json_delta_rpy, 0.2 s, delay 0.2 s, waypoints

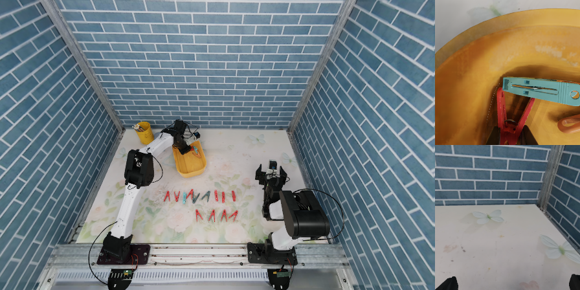R 359 -341 128, 97 -22 -13, -20 -97 11, 92. L 560 105 20, 36 -23 -91, -82 -54 -19, 18. Camera -127 -67 879, 64 -1 -77, 0 -100 1

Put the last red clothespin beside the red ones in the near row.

{"right": {"position": {"x": -0.1, "y": -0.2, "z": 0.0}, "rotation": {"roll": 0.1, "pitch": 0.0, "yaw": -0.1}}, "left": {"position": {"x": -0.8, "y": 4.1, "z": 34.8}, "rotation": {"roll": 0.0, "pitch": 0.9, "yaw": -0.1}, "grip": 0.00}}
